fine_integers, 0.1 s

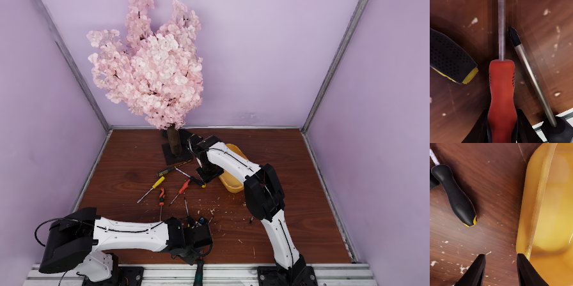R 360 -44 87, 16 -11 -98, 52 -83 18, 34. L 83 42 17, 12 -8 -99, -55 -84 0, 27. Camera -125 -54 860, 66 0 -75, 0 -100 0
36044,-4416,8668,28644,8374,1810,3435,8276,4183,1734,29650,-8869,2060,2678

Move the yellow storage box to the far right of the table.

39383,-5660,9044,28686,8213,3257,3354,8275,4185,1732,29650,-8870,2059,0
